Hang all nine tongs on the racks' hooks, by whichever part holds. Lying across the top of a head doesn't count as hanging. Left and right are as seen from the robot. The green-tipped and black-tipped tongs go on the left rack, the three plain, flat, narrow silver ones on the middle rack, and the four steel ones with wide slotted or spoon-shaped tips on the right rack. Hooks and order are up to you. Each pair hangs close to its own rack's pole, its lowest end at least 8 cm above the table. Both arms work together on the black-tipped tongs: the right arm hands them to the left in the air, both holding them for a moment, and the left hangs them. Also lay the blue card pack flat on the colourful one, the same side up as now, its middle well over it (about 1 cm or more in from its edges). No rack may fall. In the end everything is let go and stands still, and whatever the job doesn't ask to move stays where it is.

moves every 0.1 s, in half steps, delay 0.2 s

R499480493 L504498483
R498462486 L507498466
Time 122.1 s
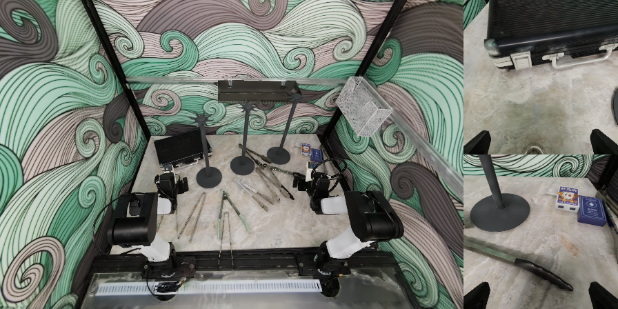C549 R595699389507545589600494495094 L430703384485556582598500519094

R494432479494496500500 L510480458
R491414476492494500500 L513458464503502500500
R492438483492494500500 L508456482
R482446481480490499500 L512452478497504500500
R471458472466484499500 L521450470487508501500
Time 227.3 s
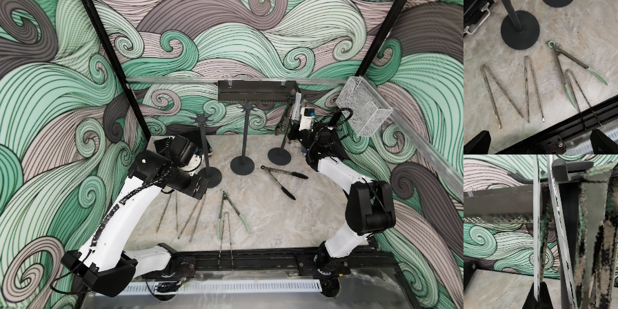C549 R571638424474505596596511525002 L466644340516592536591500459094

R539436505520504506498
R531436496520506506498
R527438488520506506498
R530444462518504505498
R532446435518504505498
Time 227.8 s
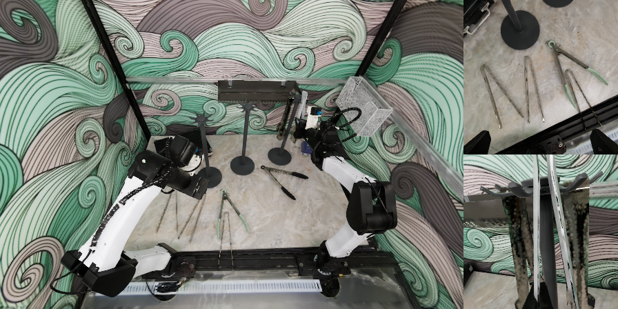C549 R576636425474504597596512525002 L466644340516592536591500459094

R532444419518504505498
R523434419521504505498
R504418442521508505498
R490418463520514506498
R479420489517522506498
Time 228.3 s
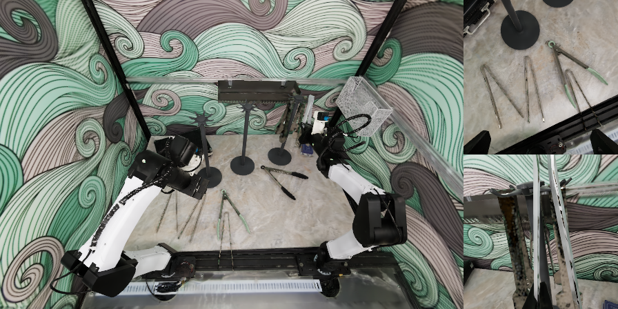C549 R580634414476502597597511524002 L466644340516592536591500459094

R471418507517528506498
R485422516517526506498
R506440524517524506498
R521466516513520505498
R522472509511516506498
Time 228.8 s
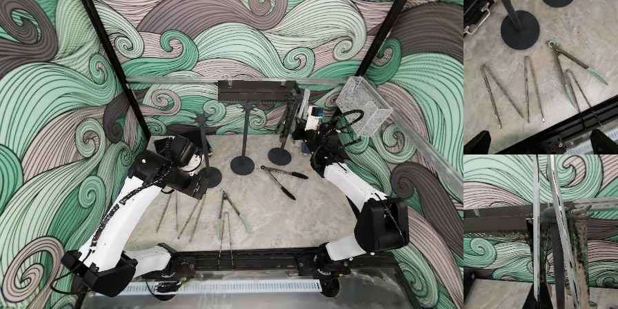C549 R572626415483499599598511517002 L466644340516592536591500459094

R518460499514510506498
R516452496517508506498
R514452495517506506498
R513452496517506506498
R513452496515506505498
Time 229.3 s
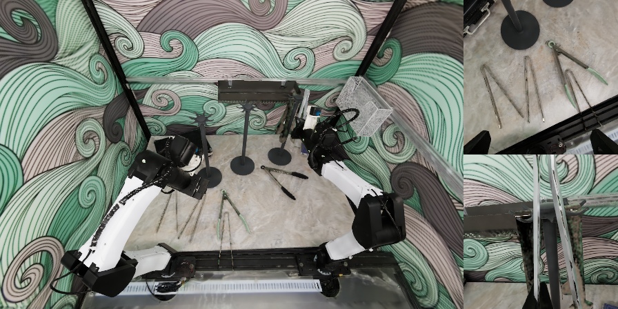C549 R574629417488502599599511512002 L466644340516592536591500459094

R512452495515506505498
R512450495517506506498
R512450495517506506498
R512450495517506506498
R512450495517506506498
R512450495515506505498
R512450495515506505498
R512450495517504506498
R512450495518504505498
R512448495518504505498
R509448495518504505498
R509450495518504505498
R509450495518504505498
R509448495518504505498
R509450495518504505498
R509448495518504505498
R512448495518504505498
R512450495518504505498
R511442498518500505498
R510436502517498506498
R511428506518494508498
R514428509518492508498
R514436512517492506498
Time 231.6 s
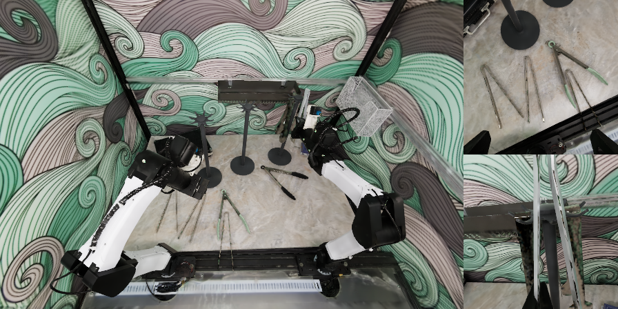C549 R574627418487501599599511513002 L466644340516592536591500459094

R508446514514494506498
R502454520514496506498
R500460524514498506498
R500464527514500506498
R502462528514500506498
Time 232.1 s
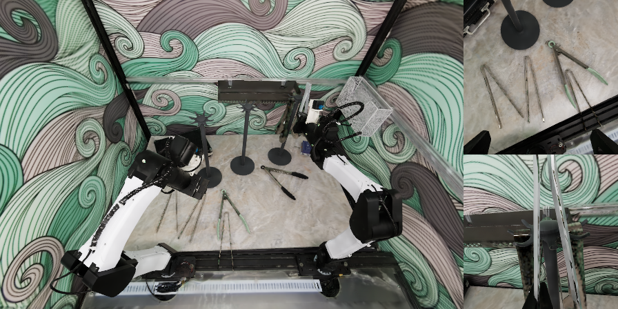C549 R574625422483500598598511517002 L466644340516592536591500459094

R502468523515502508498
R501472518517502506498
R502486509518502508498
R506496503520502506498
R507516499517502506498
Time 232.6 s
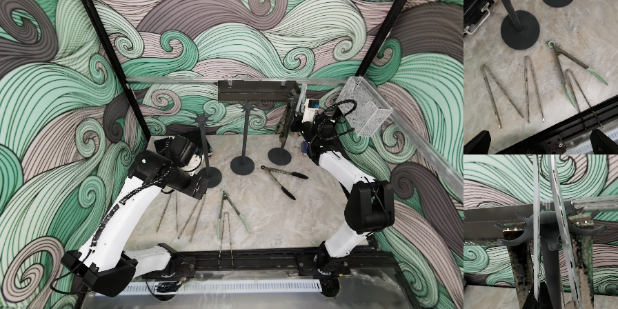C549 R573628428482501598598511518002 L466644340516592536591500459094

R507532496514502506498
R506542497511502506498
R507542496510502505498
R507540496510502505498
R507546496505502506498
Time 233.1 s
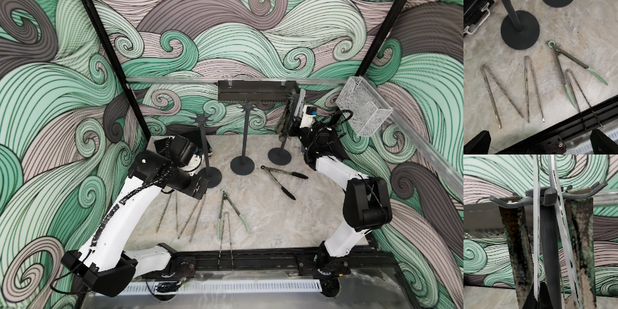C549 R573636427482496598598511518002 L466644340516592536591500459094

R506548500
R506554500
R506552500
R507554499494502503498
R507550499494502503498
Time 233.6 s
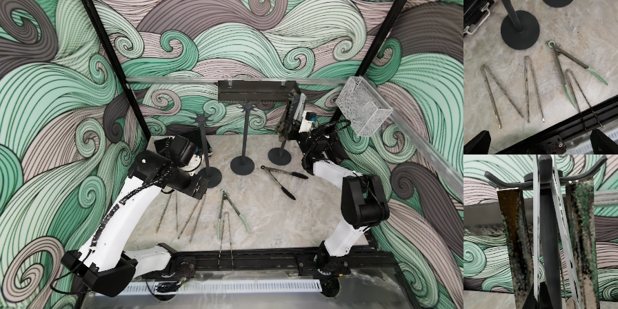C549 R573639427482491598598511519002 L466644340516592536591500459094

R507554499491502502498
R506554500491502502498
R507554502491502502498
R507554502491502502498
R506550500491502502498
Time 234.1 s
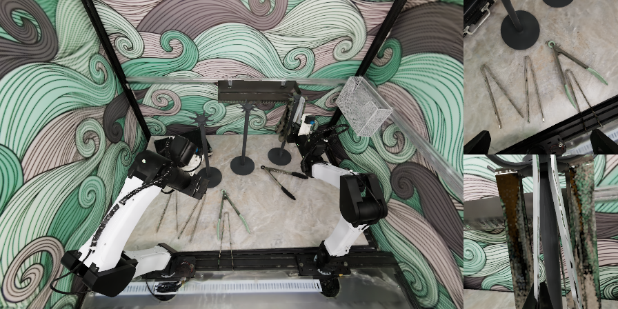C549 R573642426482489598597511519002 L466644340516592536591500459094

R506546500489502502498
R506542500489502502498
R507540502489502502498
R507540502489502502498
R507540502489502502498
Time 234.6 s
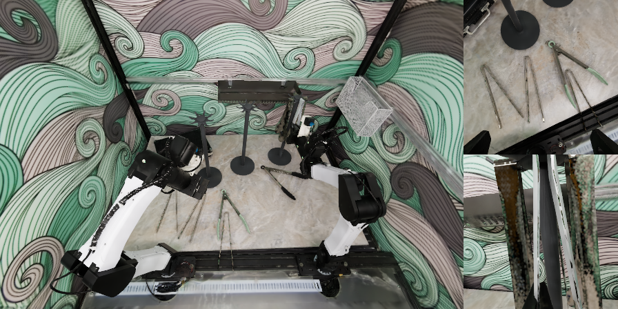C549 R573644426482489598597511519002 L466644340516592536591500459094

R507540502489502502498
R506540500489502502498
R504538502490502501498
R503532503491502502498
R503526503491502502498
R504526502491502502498
R504524502493502501498
R504522502493502501498
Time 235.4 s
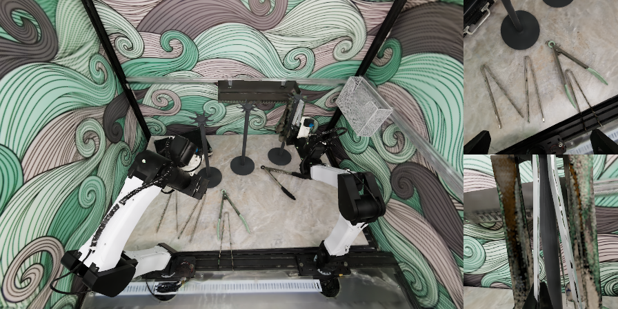C549 R573646426482490598597512519002 L466644340516592536591500459094

R504522502493502501498
R504520502493502501498
R504520502493502501498
R504520502494502503498
R504520502494502503498
R504518502494502503498
R504518502494502503498
R504518502494502503498
R504518502494502503498
R504518502494502503498
R503518500494502503498
R503510500493502501517
R504500502493502501517
R504498502496502501513
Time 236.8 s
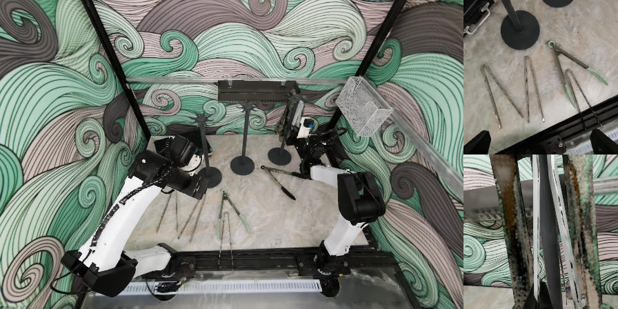C549 R573647426482491598597512519006 L466644340516592536591500459094

R501472499506502500500
R508456476514502501500
R513450455517502501500
R517444433517502501500
R517414421525500501500
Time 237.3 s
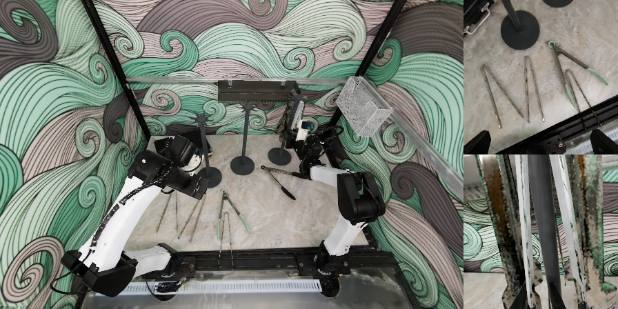C549 R574658425482505598598514517018 L466644340516592536591500459094

R502404417525502501500
R487420417518502499500
R457454412503504497500
R432482405492504494500
R419502400483506494500
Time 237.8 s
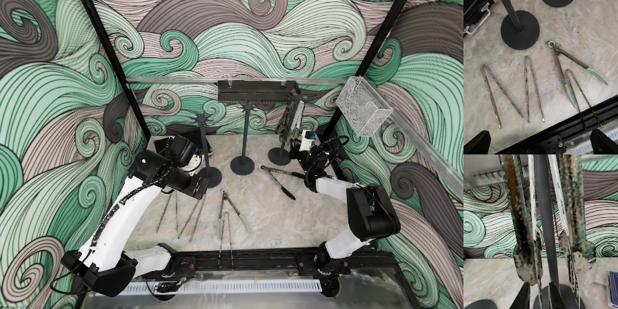C549 R573658409483508598598514516018 L466644340516592536591500459094

R426516402478510493500
R439526401475514493500
R448534399473514495500
R458540395473514495500
R464540392473514497500
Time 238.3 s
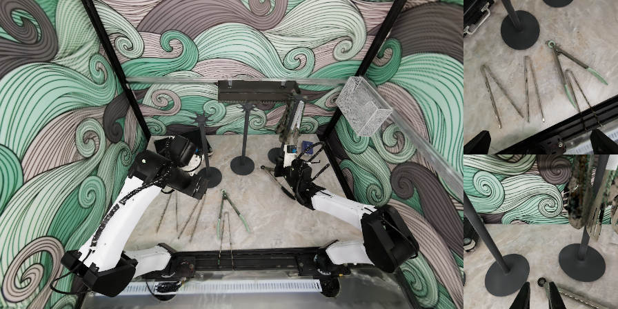C549 R552669387481532593598509517018 L466644340516592536591500459094

R472540390476512500505
R476542389477510502505
R476542389476510503500
R471540388474510505500
R455532392469510504500
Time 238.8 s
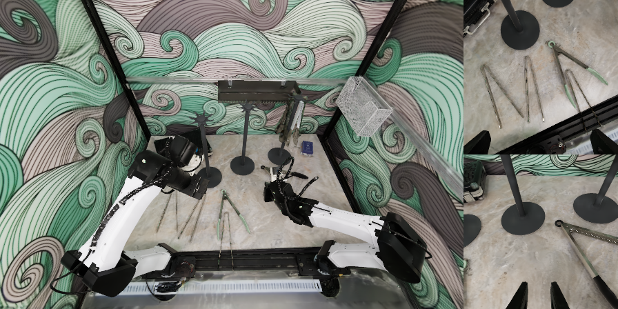C549 R541685362483555582599505517022 L466644340516592536591500459094

R441526397462512503500
R416508412452516501500
R400496418445516499500
R390490425435516497500
R390490425429514494500
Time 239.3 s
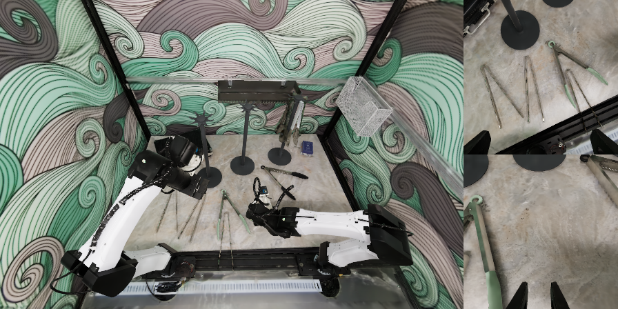C549 R527695340490578562599501514022 L466644340516592536591500459094

R401496428431512490500
R412502428433510489500
R435514435442506490500
R449522444454504494500
R471518459470502497500
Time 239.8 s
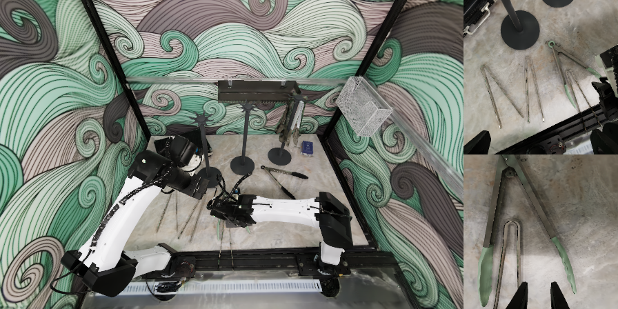C549 R505699329500596527600498506022 L466644340516592536591500459094

R477510475483500502500
R479494486491498508500
R478482493497498511500
R477478499500498511500
R479478501501498510500
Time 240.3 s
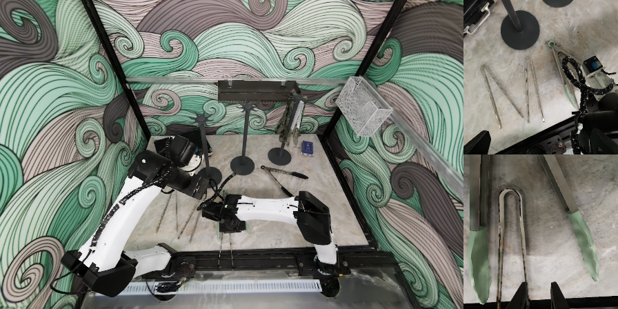C549 R504705324506599513600493505022 L466644340516592536591500459094

R479478501501498510500
R479478501504498510500
R479478503504498510500
R479478503504498510500
R479478503504498510500
R479478503504498510500
R479478503504498510500
R479478503504498510500
R479478503504498510500
R479478503502498509500
R481480503502498509500
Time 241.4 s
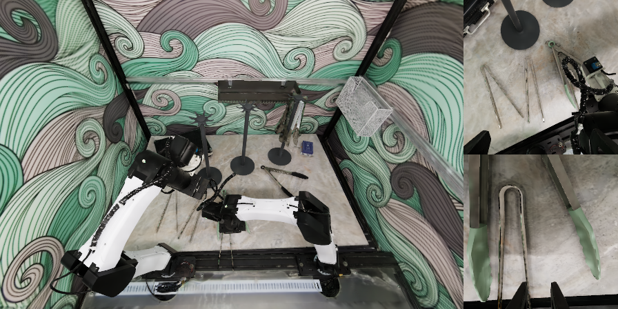C549 R503705323506599512600494505022 L466644340516592536591500459094

R489486502501498507500
R496492501
R496492501
R496492501
R496492501
R496492501
R497492500
R496492501
R497492500
R496492501
R494496497
R495500494
R495502491
R495508491
